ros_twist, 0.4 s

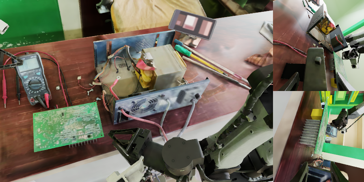R 133 -61 72, 66 70 -27, 16 22 96, 40. L 402 160 100, -12 -95 -28, -67 -13 73, 66. Camera -81 3 573, 55 -25 -80, -26 -96 12

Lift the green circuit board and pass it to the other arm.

right_twist: {linear: {x: 0.015, y: 0.020, z: -0.036}, angular: {x: 0.01, y: -0.01, z: 0.01}}
right_gripper: {position: 0.040}
left_twist: {linear: {x: -0.002, y: 0.118, z: 0.051}, angular: {x: 0.04, y: -0.16, z: -0.06}}
left_gripper: {position: 0.069}
